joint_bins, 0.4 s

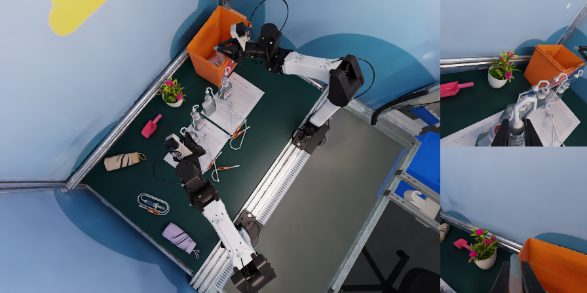R joints -3 99 68 27 -34 -2, 519 -243 295, 86 50 -5, 50 -86 0, 10. L joints -18 81 58 6 19 -17, 411 115 270, 76 -58 -28, -47 -80 37, 17. Camera 211 167 941, 11 -14 -98, -80 -60 0

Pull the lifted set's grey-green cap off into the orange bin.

116 153 156 123 119 128 14 128 135 124 148 130 149 0
